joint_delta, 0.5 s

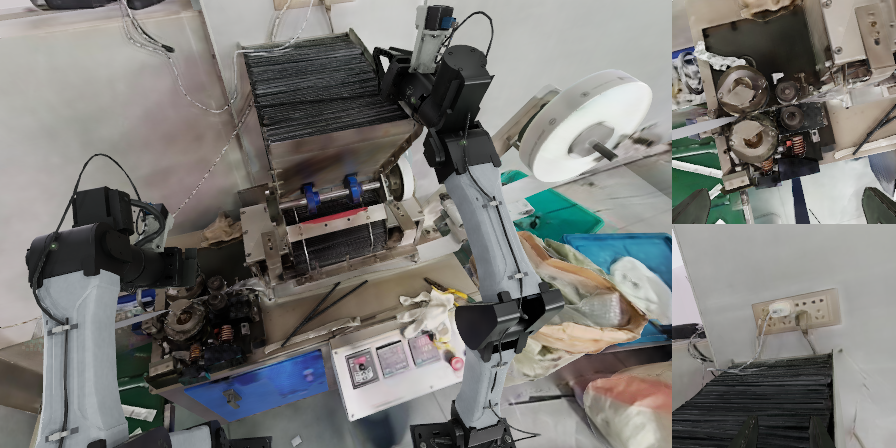R joints 10 111 137 -13 -14 16, 524 -125 592, 89 40 22, 45 -87 -22, 33. L joints 13 78 98 -84 5 11, 277 302 313, 45 1 -90, 1 -100 0, 92. Camera -73 -6 832, 65 -2 -76, -6 -100 -3

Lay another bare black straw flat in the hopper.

R501475503496497503501
